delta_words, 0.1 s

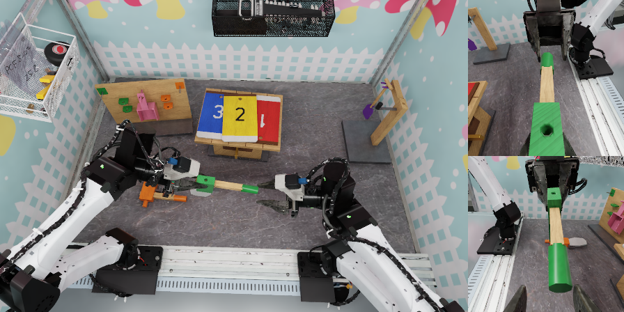R 71 685 268, -99 14 10, 9 -8 99, 41. L -79 661 292, 93 37 -6, -11 12 -99, 20. Camera 922, 0 87 48, 100 0 0

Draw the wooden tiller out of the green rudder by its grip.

R left 10 up 7 away 8 tipaway 2 cw 2 tipleft 2 open 1 L tipaway 0 close 20
